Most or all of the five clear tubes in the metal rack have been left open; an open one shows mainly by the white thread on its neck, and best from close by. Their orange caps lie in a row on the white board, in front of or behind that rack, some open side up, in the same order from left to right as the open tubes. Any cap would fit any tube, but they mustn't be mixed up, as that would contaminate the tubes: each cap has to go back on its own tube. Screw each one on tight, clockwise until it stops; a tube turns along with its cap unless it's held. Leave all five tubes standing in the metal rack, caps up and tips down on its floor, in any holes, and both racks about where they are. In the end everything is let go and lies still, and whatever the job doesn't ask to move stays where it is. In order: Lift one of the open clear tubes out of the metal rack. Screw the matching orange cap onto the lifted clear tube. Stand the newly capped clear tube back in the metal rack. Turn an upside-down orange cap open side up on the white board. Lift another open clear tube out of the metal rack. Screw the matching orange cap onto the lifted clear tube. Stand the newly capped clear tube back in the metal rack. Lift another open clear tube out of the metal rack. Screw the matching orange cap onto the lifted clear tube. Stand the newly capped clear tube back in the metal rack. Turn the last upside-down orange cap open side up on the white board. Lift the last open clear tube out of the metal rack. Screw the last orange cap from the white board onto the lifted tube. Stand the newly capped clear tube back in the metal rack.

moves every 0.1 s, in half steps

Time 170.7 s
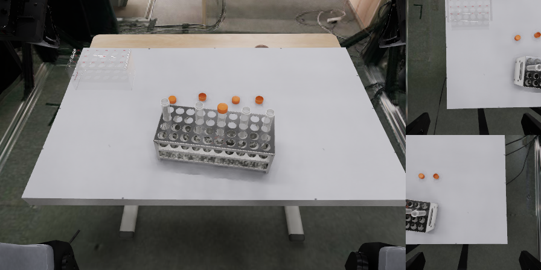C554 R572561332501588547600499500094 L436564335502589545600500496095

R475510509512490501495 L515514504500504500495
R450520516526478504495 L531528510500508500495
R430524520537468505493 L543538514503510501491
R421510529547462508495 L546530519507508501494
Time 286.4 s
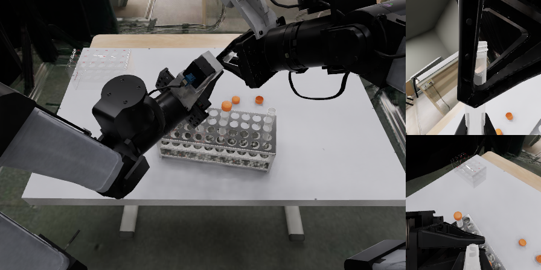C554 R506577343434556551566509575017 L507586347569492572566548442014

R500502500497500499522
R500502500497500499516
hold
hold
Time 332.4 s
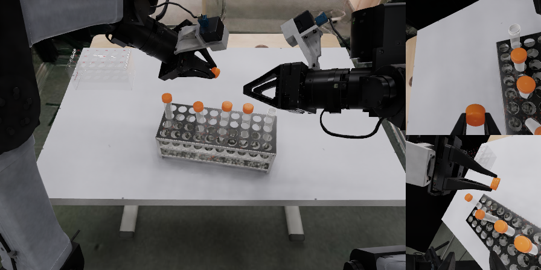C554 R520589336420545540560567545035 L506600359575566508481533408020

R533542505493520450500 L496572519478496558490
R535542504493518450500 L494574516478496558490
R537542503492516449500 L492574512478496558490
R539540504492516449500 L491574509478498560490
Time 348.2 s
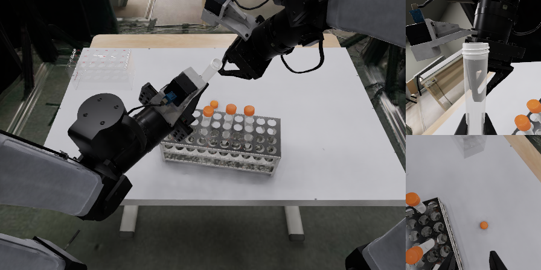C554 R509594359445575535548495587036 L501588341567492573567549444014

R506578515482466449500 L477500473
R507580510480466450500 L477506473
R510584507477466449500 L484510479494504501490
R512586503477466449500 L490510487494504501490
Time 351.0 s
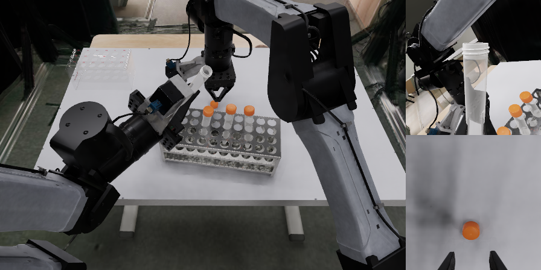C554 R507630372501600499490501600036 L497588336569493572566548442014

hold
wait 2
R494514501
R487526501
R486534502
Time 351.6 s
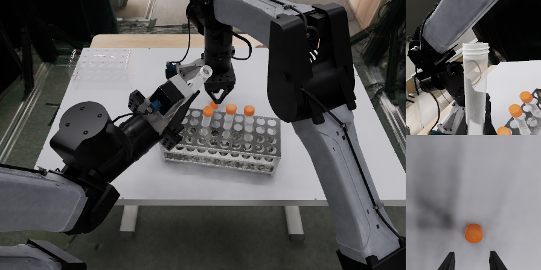C554 R507632371501600498490502599036 L497588336569493572566548442014

R485536506
R490534507
R494532507
R495520509
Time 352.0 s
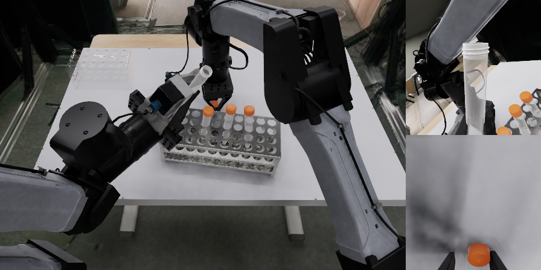C554 R506638370502600497489504599036 L497588336569493572566548442014

R492506512505502502500
R492500512506502504500
R492500512506502504500
R493500514506502504493
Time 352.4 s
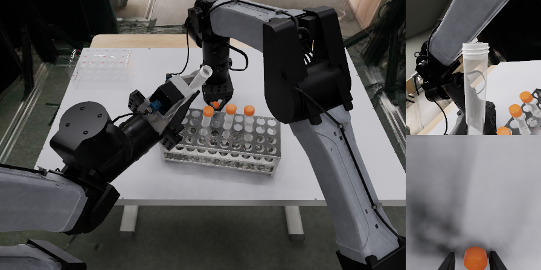C554 R507639370502600496489504599036 L497588336569493572566548442014

R493500514506502504493
R492500512505502502486
R494500507503502503486
R497500503501502502486
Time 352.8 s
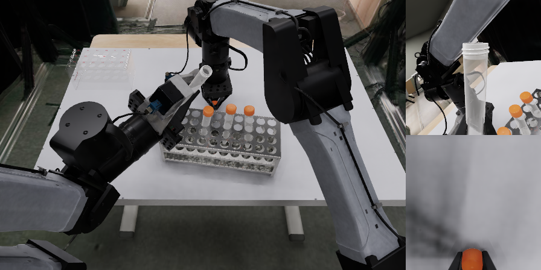C554 R506639372501600499490501599020 L497587336569493572566548442014

R498500501501502502488
R498498501500500500493
R498498501500500500493
R498470501501498502493
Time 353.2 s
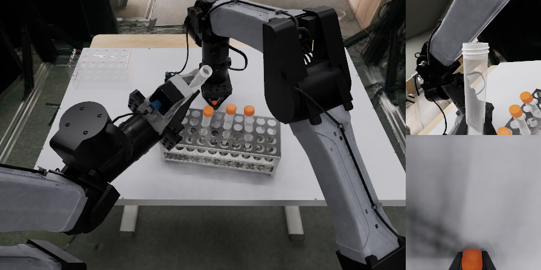C554 R506639372501600499490501600020 L497587336569493572566548442014

R499442498
R502416490505490506490 L502500505
R504398481509482509490 L507500510
R509384470510476513490 L511500515
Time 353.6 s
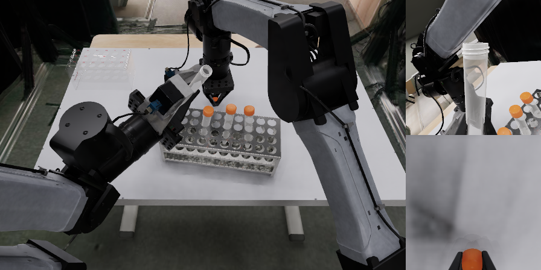C554 R506635370500600499488501599020 L497587336569492572566548442014

R509368470516470517490 L514502518
R508368473520468520490 L517496519
R510380474519466518490 L517492519
R508388474519466518490 L517492519
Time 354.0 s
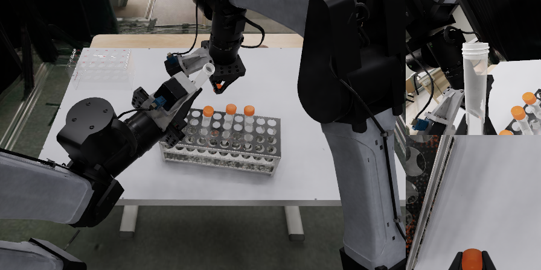C554 R507616364492600505473493596020 L498588339569493573566547442014

R509394472519466518490 L520494520
R511396471518466516490 L521496517
R512392468521466517490 L521494517
R511390465521466517490 L519494518
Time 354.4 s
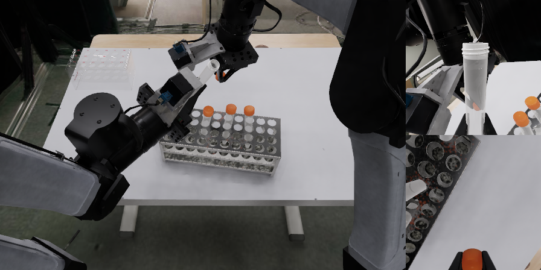C554 R508603360484598511459483590020 L500588341569493572566547442014

R514396457519466513490 L520494520
R513396455519466513490 L520496520
R515400450518466512490 L522498519
R516404447518466512490 L521498517
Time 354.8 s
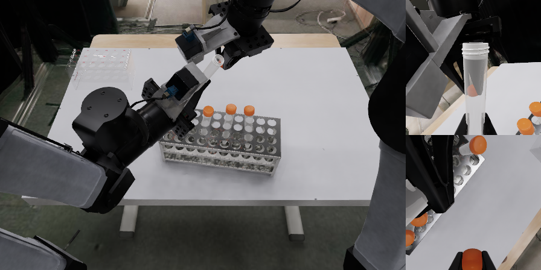C554 R508591355476596517449473582020 L502588343569493572566547442014

R518408442519468509490 L521498517
R516414443519470509490 L520498515
R516424447517474508490 L520498515
R513434455514476507490 L517500514
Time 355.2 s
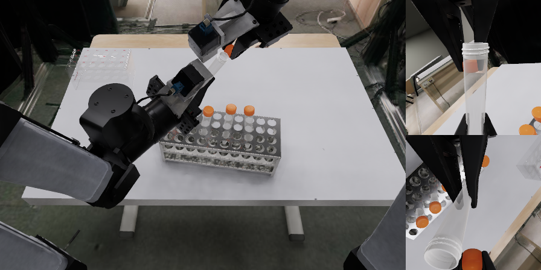C554 R510578347469593522439463570020 L504588345569493572566547442014

R511454465511482504490 L514500511
R507462466510484502490 L514500511
R506464469511486504490 L516500511
R506462469511486504490 L516498512
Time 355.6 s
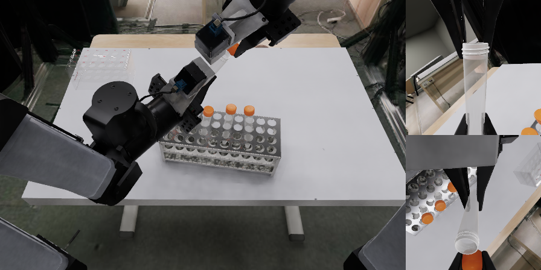C554 R511575344467592523435461565020 L504588346568493573566547442014

R504462470511486506490 L516498511
R502464471511486506490 L513500510
R500468471511488504490 L515502509
R500466471511488504490 L515502509
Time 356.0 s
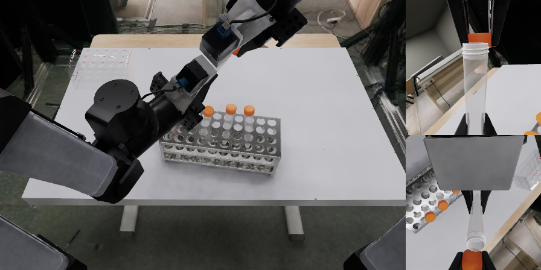C554 R512573341466591524432459561020 L505587346568492573567547442014

R499468474511488504490 L515502509
R501472478509490505490 L513502510
R500476480506492504490 L513508510
R498478481506494504490 L512510508
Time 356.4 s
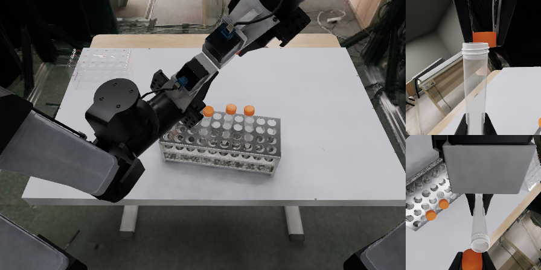C554 R512572341466591525431458559020 L505586347568490572567548443014

R496478482504494505490 L512512508
R496478482504494505490 L512512508
R495480483504494505490 L510514509
R492484482501494506490 L505514506495498504490
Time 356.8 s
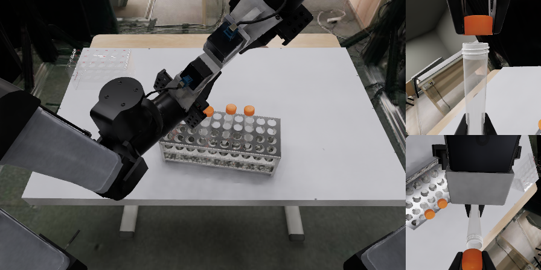C554 R511569339463589526430455556020 L507587347569492572566548442014

R497494493 L501508502
R504502505
R507506510 L499494498
R507506510 L499494498
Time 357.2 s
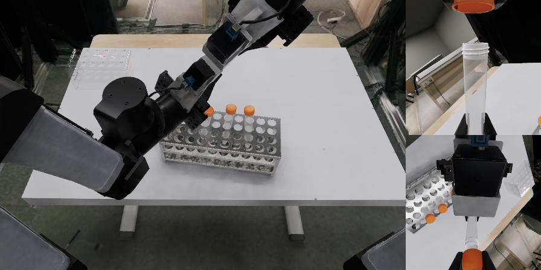C554 R511568337461589525430454555020 L507589348568494573566548442014

R507506510 L499494498
R506506508 L499494498
R504506509 L499494498
R504506509 L501494497
R503504507 L501494497
R502504505 L501494497
R500502504 L501494497
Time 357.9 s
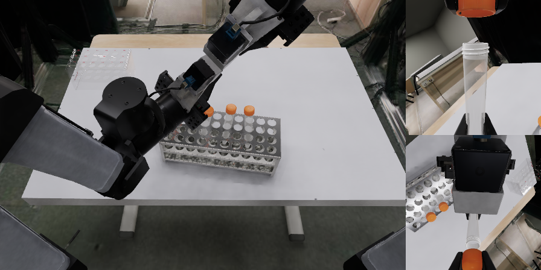C554 R511569338463589525430455556020 L507589348568494573566548442014

L499494498
L499494498
L499496498
hold
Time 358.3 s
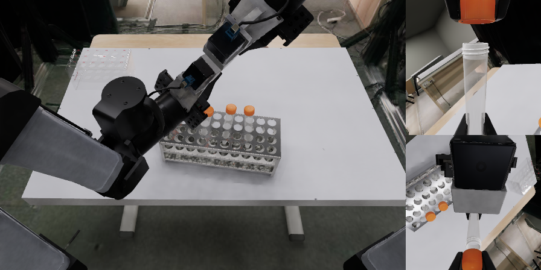C554 R511569338463589525430455556020 L507588348568493573566548443014

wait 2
L502498499
L507496501
L510492498
L512486497
L510482498
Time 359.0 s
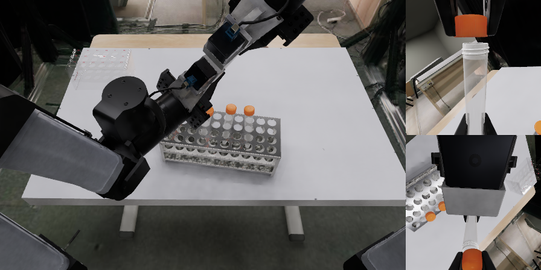C554 R511569338463589525430455556020 L508586346569491572566548442014

L509482500
L510488502
L512488501
L512488501
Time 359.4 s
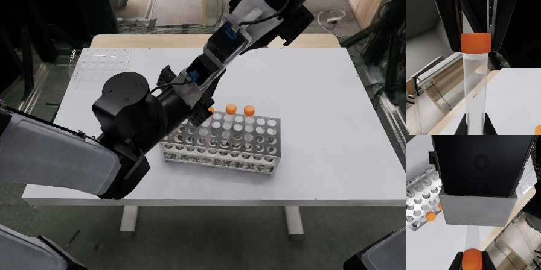C554 R512569338463589525430455556020 L508584346568493573567548443014

L510488502
L508488503
L508488503
L508488503
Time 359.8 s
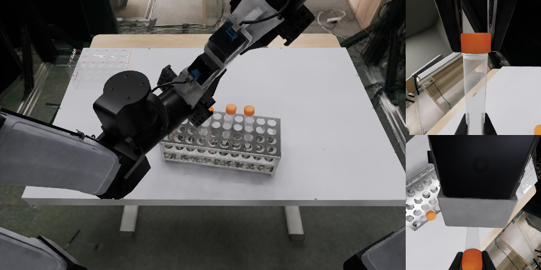C554 R512569338463589526430455556020 L508584346568494573567547443014

R499500498483540512490 L510488502
R499500498466580526490 L509488500
R498500496451612537490 L506488499
R496500495443628543490 L505490498
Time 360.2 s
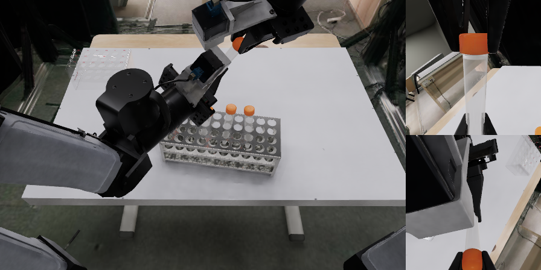C554 R512569339464589527453458578020 L509584347567495574567547443014

R495500494439638545490 L505490496
R495500494438642547490 L504490494
R495500494436644548490 L502490495
R493500494436644548490 L502490495
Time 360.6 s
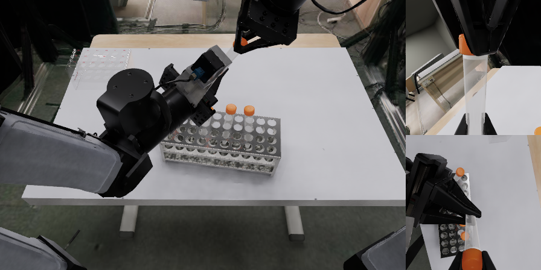C554 R512569340464589527522480596020 L509584347567495574567548443014

R493500494436644548490 L501490493
R492500492436644548490 L499490494
R492498492436644548490 L498492495
R493498494436644548490 L496494495
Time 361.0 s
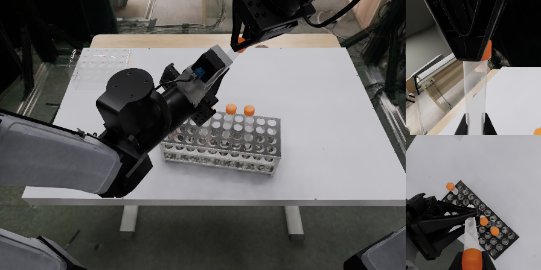C554 R513569341464589527585519550020 L510583346568494573566548443014

R493500494436644548490 L497496497
R493500494436646548490 L495494498
R493500494436648548490 L495494498
R494500496436648548490 L493494499
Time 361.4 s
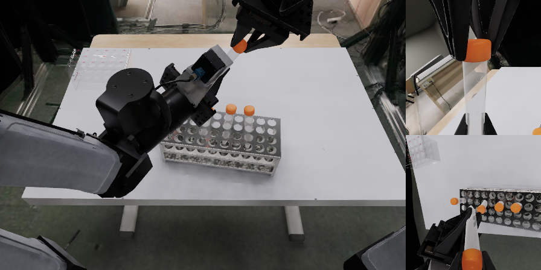C554 R513569340464589526590541486020 L510583346568494573566548442014

R492500497436648548490 L493494499
R493500499435648546490 L492494501
R493500499435648546490 L492494501
R500500500500500500490 L500500500500500500490
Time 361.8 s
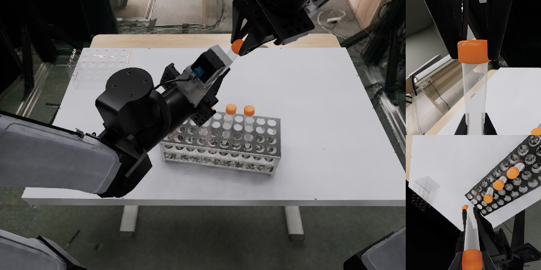C554 R514569339463590525546541421020 L510583346569495572566547441014

R500500500500500500490
R500500500505488496490
hold
hold
R502502499496506502490
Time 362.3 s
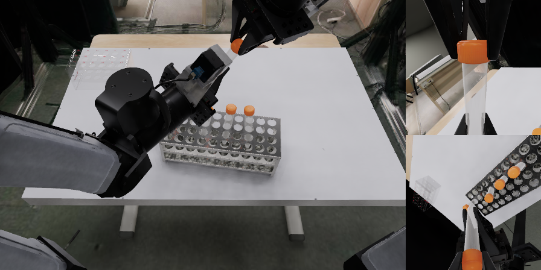C554 R513569339463589526548542423020 L510583346568494573566547442014

R502502499495512502490
R502502499491518504490
R502502499489522505490
R502502499493518503490
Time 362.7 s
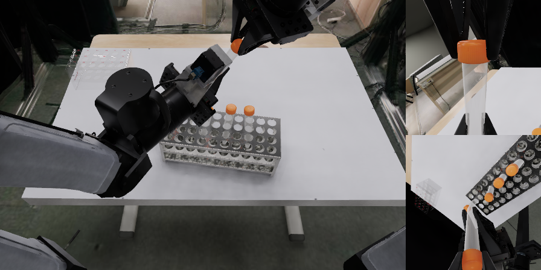C554 R514569339463589526544541420020 L510583346568494573566547442014

R502500499495512502490
R500500500495510502490
R500500500496510502490
R500502500496508502519
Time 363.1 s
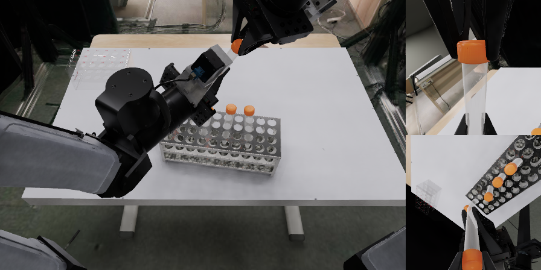C554 R514569339463589525542540418020 L510583346569494573566547441014

R500500500496508502519
R500500500498504501513
L495516504495500502490
L495522504491498504490
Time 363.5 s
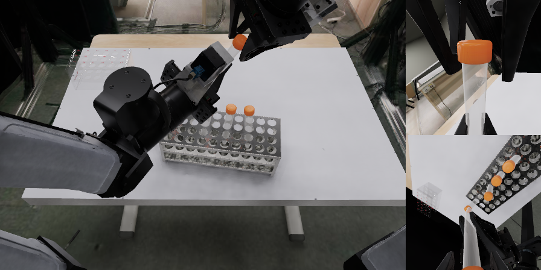C554 R514570339463590525537539415037 L510580345569490572566548443014

L495524504491500504490
R502498499517462488500 L497524503491500504490
R502498499532428479500 L499520503493500503490
R500498500543400470500 L499518503493500503490
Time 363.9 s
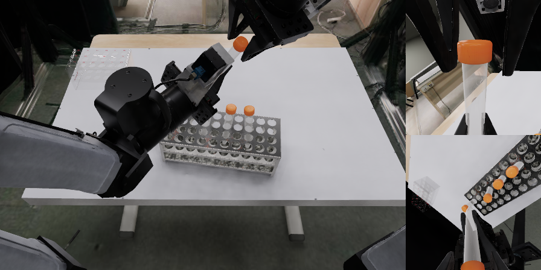C554 R514570339463590525553542426037 L511582345569492572566548442014

R500498500551386467500 L498514501
R500498500554378465500 L498510501
R500498500555374462500 L498506501
R500498500555372462500
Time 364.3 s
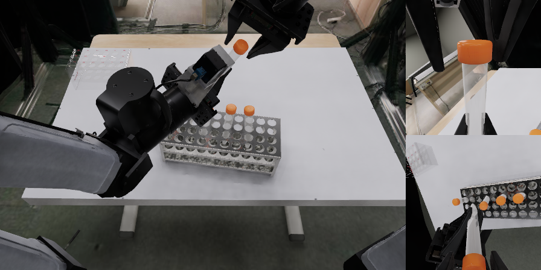C554 R513569340463590525588542477037 L511583345569494572565548441014

R500498500557372461500
R500498500557372461500
R500498500557372461500
R495496504556404479500
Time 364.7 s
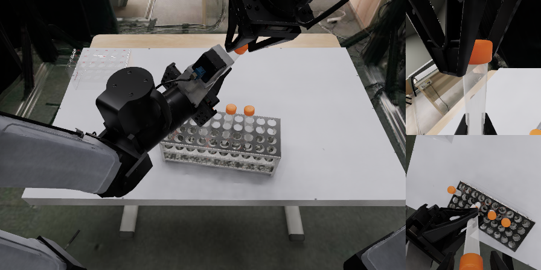C554 R513569340463590525588525540037 L510583345569494572565547441014

R492494506555434495500
R492490506551460512500
R488474512554472522500
R484466518554480528500
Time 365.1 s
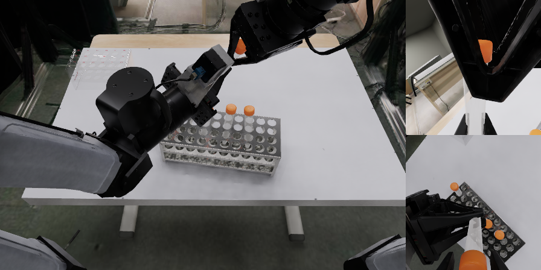C554 R512572338456584533577516562037 L510583345569494572565547441014

R483468521552484529500
R483472521551484530500
R483470521551484530500
R486470517548486529500
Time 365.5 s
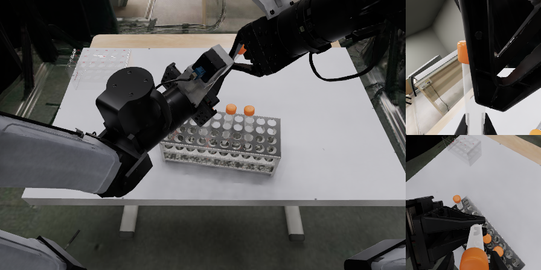C554 R512573338446573543572513568037 L510583345569494572565547441014

R487472515547488527500
R489470514538490521500
R489466514529492516500
R489464516522494510500
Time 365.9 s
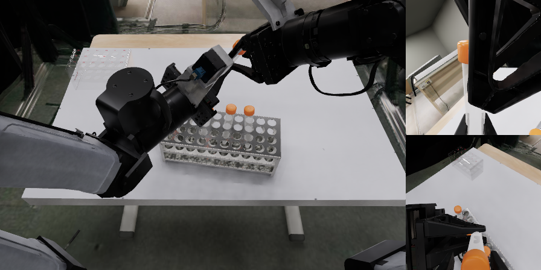C554 R511572339439561551569510572037 L510583345569495572565547441014

R493474510517496508500
R496482506513496505493
R497484503511496506493
R499486503509498505486
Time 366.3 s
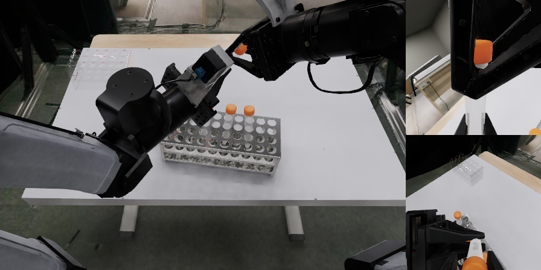C554 R510570340437557552568508573028 L510583345569495572565547441014

R500490500505498502486
R500494500503500501486
R499498498500500500488
R497498499500500500488
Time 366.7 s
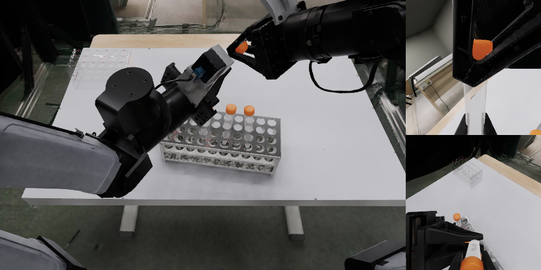C554 R511569340436556553568507573020 L510583345569494572565547441014

R500498500500500500493
R500500500500500500493
R500498500500500500493 L500502500500500500532
L500502500500500500532
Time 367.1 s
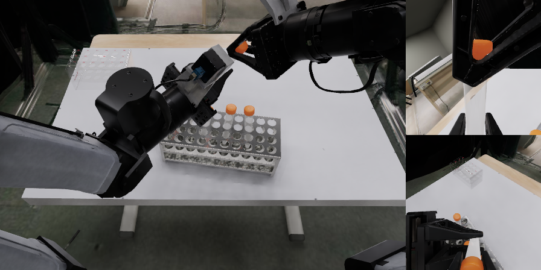C554 R511569340436556553568507573020 L510583345569494572565547441033

L500502500500500500523
hold
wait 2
R526508515496508495490 L497502497
R551516530493516490490 L492502492
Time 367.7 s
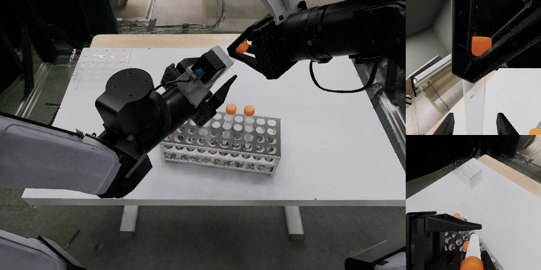C554 R512569341437556554569507572020 L510584345569495572565547441045

R558520533491518489490 L491500491
R561532530483524481490 L490494487
R565546524479528477490 L489486485
R567556514472534471490 L486484482
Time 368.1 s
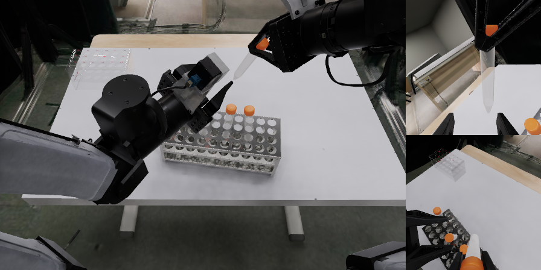C554 R520572345446561557576506565020 L509586344569496572565547440045

R569562509468538468490 L486484482
R564562496466540469490 L486486482
R556558488466538473490 L488486483
R547550483471534478490 L491488484
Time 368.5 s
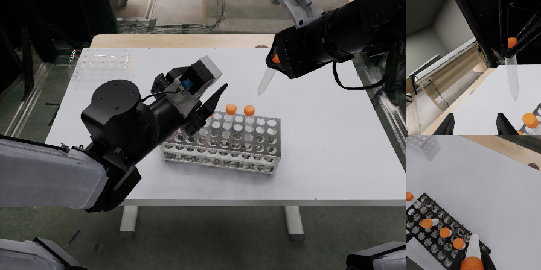C554 R529580345466576555587503550020 L506585341569495572565547441045

R533542481474528481490 L492490488
R525534478478522486490 L493492490
R520528480481520487490 L494490492
R518524481484518488490 L497492493
